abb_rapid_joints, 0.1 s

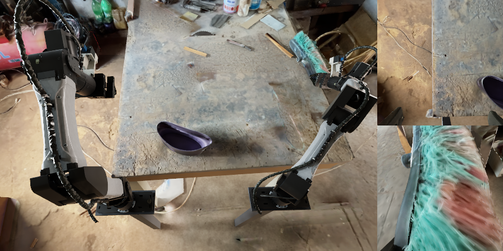R joints -40 152 121 -17 -42 -20, 556 -595 21, 81 19 -56, 7 -97 -22, 78. L joints 12 78 98 -84 6 10, 277 319 299, 44 -2 -90, 0 -100 2, 93. Camera -160 45 839, 50 0 -87, -3 -100 -1
T_ROB_R: MoveAbsJ [-39.5,152.1,121.4,-17.0,-41.6,-20.4], vmax, fine, tool0;
T_ROB_R: g_MoveTo 77.6;
T_ROB_L: MoveAbsJ [11.9,77.6,97.6,-84.1,6.1,10.2], vmax, fine, tool0;
T_ROB_L: g_MoveTo 93.2;

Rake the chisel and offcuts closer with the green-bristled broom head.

T_ROB_R: MoveAbsJ [-38.3,150.9,121.5,-19.0,-43.4,-22.6], vmax, fine, tool0;
T_ROB_R: g_MoveTo 72.8;
